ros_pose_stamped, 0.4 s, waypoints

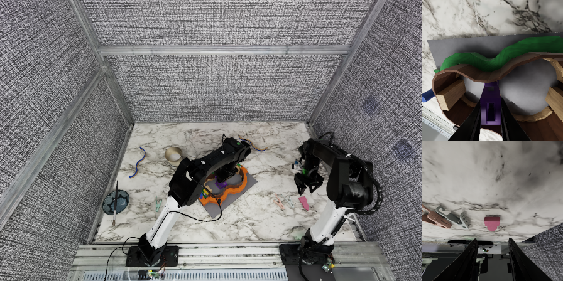R 242 -364 62, -39 -6 -92, 17 -99 0, 49. L 310 20 59, -2 20 -98, 59 -79 -17, 26. Camera -127 75 880, 64 -1 -77, -1 -100 0
right_pose: {position: {x: 0.2424, y: -0.3640, z: 0.0620}, orientation: {x: 0.976, y: 0.084, z: -0.200, w: 0.016}}
right_gripper: {position: 0.0492}
left_pose: {position: {x: 0.3098, y: 0.0200, z: 0.0595}, orientation: {x: -0.945, y: -0.312, z: -0.024, w: 0.099}}
left_gripper: {position: 0.0259}

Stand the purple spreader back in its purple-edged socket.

right_pose: {position: {x: 0.2421, y: -0.3640, z: 0.0619}, orientation: {x: 0.976, y: 0.084, z: -0.200, w: 0.016}}
right_gripper: {position: 0.0502}
left_pose: {position: {x: 0.3151, y: 0.0222, z: 0.0476}, orientation: {x: -0.943, y: -0.314, z: -0.034, w: 0.104}}
left_gripper: {position: 0.0000}
